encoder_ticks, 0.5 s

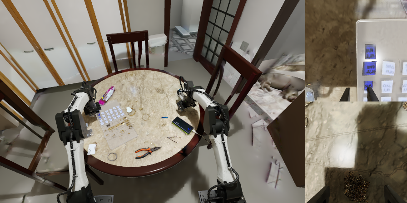R joints 6 148 131 -56 -6 -17, 563 -230 26, 29 13 -95, 42 -91 0, 72. L joints 9 143 129 -65 -4 -19, 520 403 41, 17 10 -98, 48 -88 0, 22. Camera -96 6 799, 69 -1 -72, -4 -100 -2
2121,3726,3542,1409,1985,1849,72,2147,3680,3513,1309,2004,1828,22

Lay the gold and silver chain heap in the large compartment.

2121,3742,3539,1410,1985,1849,72,2147,3680,3513,1309,2004,1828,23
